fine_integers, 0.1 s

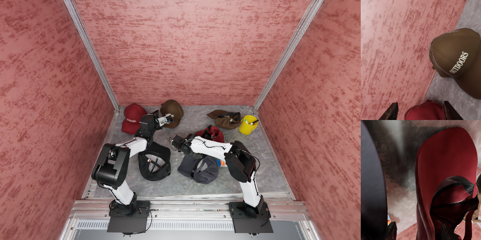R 316 -72 87, 48 -45 -75, 86 8 50, 45. L 486 189 201, 95 -20 -24, -30 -37 -88, 48. Camera -117 60 890, 63 -1 -77, 1 -100 1
31551,-7171,8737,17510,16733,445,4528,48615,18865,20086,-16575,13133,-14916,4814

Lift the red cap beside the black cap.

32791,-7314,8502,17712,16784,965,4570,48615,18862,20095,-16592,13121,-14905,4812
